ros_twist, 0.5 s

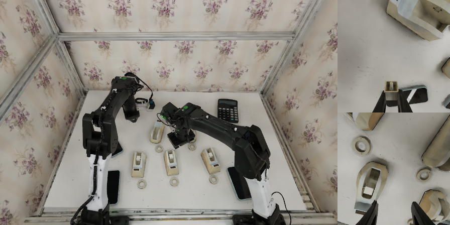R 311 -5 105, 10 2 -99, 49 -87 3, 47. L 450 216 109, 4 -3 -100, -96 -27 -3, 17. Camera -135 59 870, 64 -2 -77, -1 -100 1

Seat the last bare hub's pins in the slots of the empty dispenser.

right_twist: {linear: {x: -0.023, y: -0.269, z: 0.012}, angular: {x: 0.01, y: -0.05, z: -0.42}}
right_gripper: {position: 0.047}
left_twist: {linear: {x: -0.035, y: -0.168, z: -0.041}, angular: {x: 0.01, y: -0.01, z: -0.69}}
left_gripper: {position: 0.011}
